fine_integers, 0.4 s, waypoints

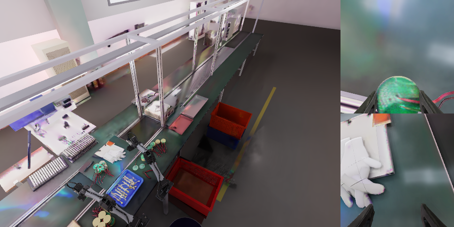R 626 -336 78, 70 16 -69, -2 -97 -25, 65. L 596 307 73, 43 12 -90, 26 -97 -1, 59. Camera -429 343 1705, 41 -61 -68, -83 -56 0
62567,-33634,7797,-26947,1716,-11046,6529,59611,30692,7304,-29703,-3845,-6913,5889

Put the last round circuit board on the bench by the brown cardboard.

64661,-36312,8001,-25961,1412,-12343,6026,54043,37397,7566,-30258,-1916,-6747,4780
